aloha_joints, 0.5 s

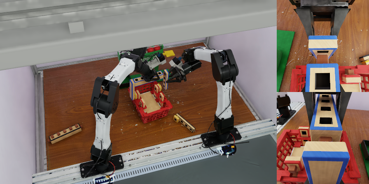R joints 7 111 80 -66 -73 -98, 326 -116 163, -12 94 -31, 99 13 2, 31. L joints -38 105 96 -45 30 35, 317 -50 209, 9 -70 -71, -99 -13 1, 31. Camera -598 311 1164, 65 -19 -74, -27 -96 1
[-0.664, 1.840, 1.667, -0.781, 0.519, 0.603, 0.34, 0.119, 1.946, 1.397, -1.145, -1.269, -1.716, 0.34]

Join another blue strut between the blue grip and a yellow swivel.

[-0.670, 1.841, 1.666, -0.777, 0.521, 0.604, 0.00, 0.121, 1.957, 1.415, -1.164, -1.268, -1.714, 0.00]
